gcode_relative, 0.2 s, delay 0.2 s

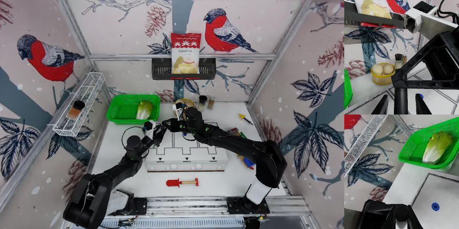R 347 111 263, 43 84 -33, 50 -53 -68, 15. L 330 128 241, 75 -67 3, -67 -74 8, 35. Camera -113 78 878, 65 -1 -76, -1 -100 0

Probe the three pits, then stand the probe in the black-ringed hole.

T1 G91 G1 X-1.2 Y0.5 Z-0.1 A0.0 B0.0 C0.0 S0.0
T2 G91 G1 X-15.9 Y8.6 Z-3.9 A0.7 B0.5 C-1.8 S36.7
